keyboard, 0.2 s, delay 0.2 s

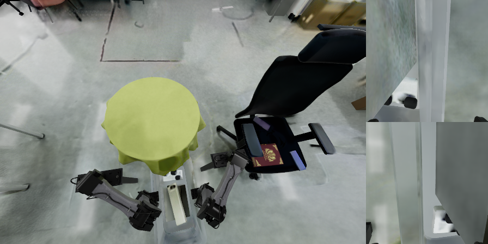R 210 1181 -87, -16 98 -14, -97 -18 -17, 79. L -138 1187 -115, 19 98 -7, -97 18 -18, 79. Camera 1473, 8 90 42, 100 -8 0

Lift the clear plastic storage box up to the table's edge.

R> f15 w2 x4 L> f11 w1 x4
